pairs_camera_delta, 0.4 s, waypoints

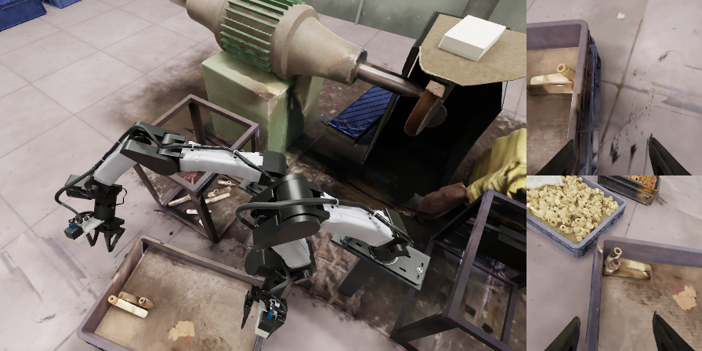R -19 395 715, -40 92 1, -92 -40 1, 63. L -501 216 859, -19 97 17, -94 -23 26, 64. Camera 1031, 0 -60 -80

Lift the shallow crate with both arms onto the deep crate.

R: position x=+9 y=-5 z=-5 rotation rx=-0.1 ry=+1.9 rz=-0.5 grip=+1 | L: position x=+2 y=+1 z=+2 rotation rx=+0.1 ry=+0.6 rz=-0.3 grip=+1
